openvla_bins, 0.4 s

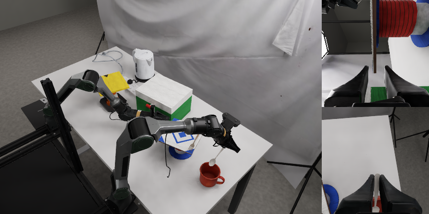R 278 148 1078, 46 37 81, 60 54 -59, 9. L 26 68 1297, 97 16 -17, 0 73 68, 26. Camera 1037, 0 -74 -68

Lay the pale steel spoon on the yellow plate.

128 128 128 128 128 128 0 128 128 128 128 128 128 66
